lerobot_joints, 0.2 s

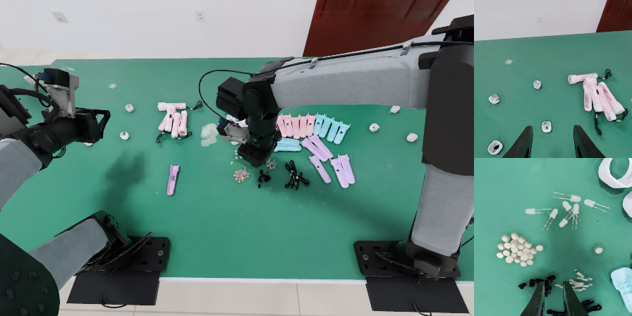R joints 54 118 88 -60 0 -6, 226 4 39, 0 1 -100, 87 -50 0, 20. L joints 36 57 26 -4 38 23, 292 398 146, 88 -11 -45, -12 -99 0, 43. Camera -68 43 522, 53 3 -85, 2 -100 -2
{"right_j1.pos": 53.9, "right_j2.pos": 117.7, "right_j3.pos": 87.9, "right_j4.pos": -59.7, "right_j5.pos": -0.2, "right_j6.pos": -5.9, "right_grip.pos": 22, "left_j1.pos": 36.4, "left_j2.pos": 57.2, "left_j3.pos": 26.3, "left_j4.pos": -4.0, "left_j5.pos": 37.9, "left_j6.pos": 23.0, "left_grip.pos": 46}

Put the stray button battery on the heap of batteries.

{"right_j1.pos": 51.7, "right_j2.pos": 119.2, "right_j3.pos": 92.2, "right_j4.pos": -61.7, "right_j5.pos": 0.0, "right_j6.pos": -5.2, "right_grip.pos": 21, "left_j1.pos": 36.4, "left_j2.pos": 57.2, "left_j3.pos": 26.3, "left_j4.pos": -4.0, "left_j5.pos": 37.9, "left_j6.pos": 23.0, "left_grip.pos": 47}
